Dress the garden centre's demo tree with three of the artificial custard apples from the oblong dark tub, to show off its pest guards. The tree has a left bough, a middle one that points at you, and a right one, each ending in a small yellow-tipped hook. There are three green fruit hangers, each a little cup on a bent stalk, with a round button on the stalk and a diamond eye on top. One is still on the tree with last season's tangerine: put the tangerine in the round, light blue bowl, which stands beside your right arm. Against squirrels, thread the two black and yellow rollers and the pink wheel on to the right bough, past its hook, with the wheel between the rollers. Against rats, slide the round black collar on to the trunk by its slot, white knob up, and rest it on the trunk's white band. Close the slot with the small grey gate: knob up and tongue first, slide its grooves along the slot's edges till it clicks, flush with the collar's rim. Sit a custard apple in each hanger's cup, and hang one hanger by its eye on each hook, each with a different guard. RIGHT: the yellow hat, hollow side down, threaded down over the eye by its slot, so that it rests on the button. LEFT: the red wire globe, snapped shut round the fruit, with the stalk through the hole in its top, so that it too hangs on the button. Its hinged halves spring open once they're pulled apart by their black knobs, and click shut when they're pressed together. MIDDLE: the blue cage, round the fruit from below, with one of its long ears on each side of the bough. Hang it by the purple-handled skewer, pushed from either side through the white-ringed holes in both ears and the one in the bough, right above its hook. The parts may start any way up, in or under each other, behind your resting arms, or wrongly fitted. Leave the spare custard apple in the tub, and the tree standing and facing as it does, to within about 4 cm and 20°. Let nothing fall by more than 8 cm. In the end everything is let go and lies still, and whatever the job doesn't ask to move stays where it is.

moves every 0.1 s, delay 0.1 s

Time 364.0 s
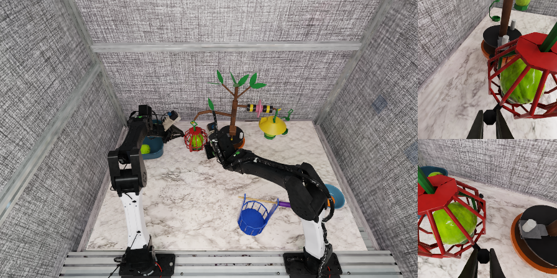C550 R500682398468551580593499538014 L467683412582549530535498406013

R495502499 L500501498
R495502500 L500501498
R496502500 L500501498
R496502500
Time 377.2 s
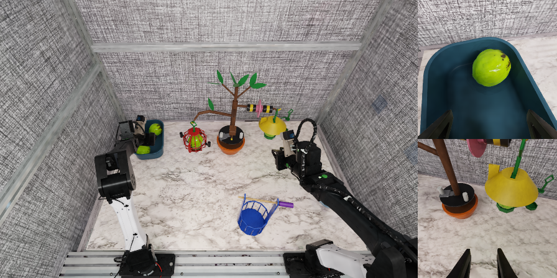C550 R572669376480547586597498524031 L418705428514562577599497485085

R522502510506496501500 L498488512506498502500
R534507514506498501500 L496485512507498502500
R524508511504498500500 L497486511506499502500
R519510511504496500500 L497486511506499502500
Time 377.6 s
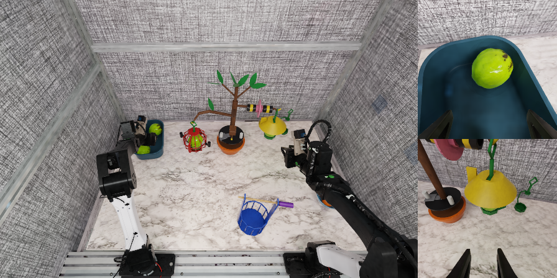C550 R582670380482543589598498521031 L418705428513562578599497486085

R521509513505496501500 L497487511506499502500
R532511517505498501500 L497488510506499502500
R523510512504498500500 L498488510506499502500
R517508515504496500500 L497488510506499502500
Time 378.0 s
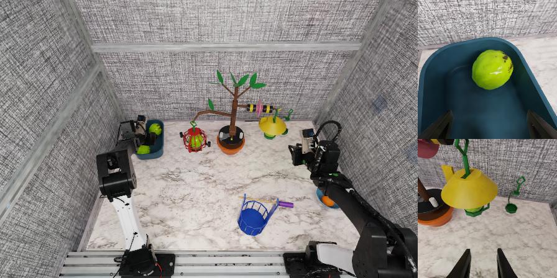C550 R592673385484540590598498518031 L418705429513561578599497486085

R517507519506495500500 L497488510505499502500
R525510526506496501500 L498488510505499502500
R520504520506497500500 L498488510505499502500
R515495525508496500500 L498490509505499502500
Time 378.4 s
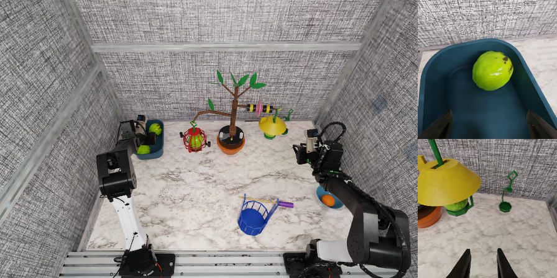C550 R598679390484540590598500518031 L417704429513561578599497486085

R513491531510495499500 L498490508505499502500
R517496540509495500500 L498491508505499502500
R514499528507496500500 L498490508505499502500
R511499528506495500500 L498490508505499502500
